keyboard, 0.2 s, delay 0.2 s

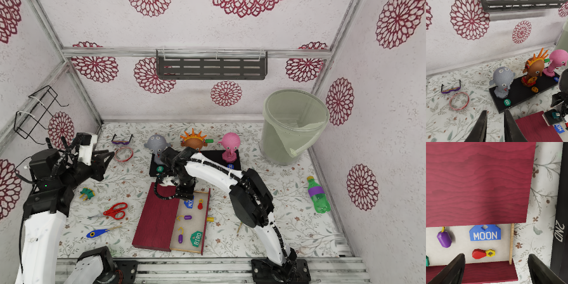R -99 800 410, -6 100 7, 12 -6 99, 71. L -347 580 428, 37 34 87, 92 -1 -39, 18. Camera 887, 1 77 64, 100 -1 0

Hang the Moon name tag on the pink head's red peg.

R> x1
